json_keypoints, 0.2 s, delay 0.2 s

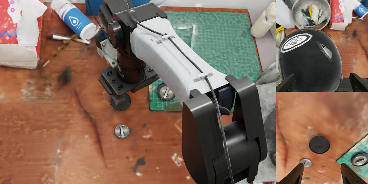R 361 -80 62, -2 -2 -100, 54 -84 0, 65. L 281 279 299, 47 2 -88, 1 -100 -2, 92. Camera 8 0 798, 43 -13 -89, -6 -99 11
{"right": {"points": [363.5, -78.0, 181.6, 338.4, -44.2, 61.6, 383.8, -115.7, 61.8]}, "left": {"points": [225.0, 277.1, 405.4, 281.8, 223.5, 298.5, 280.7, 335.5, 300.4]}}

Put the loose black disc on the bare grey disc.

{"right": {"points": [366.1, -69.0, 165.5, 341.2, -34.2, 45.4, 386.7, -107.0, 45.5]}, "left": {"points": [225.0, 277.0, 405.5, 281.9, 223.3, 298.7, 280.9, 335.4, 300.6]}}
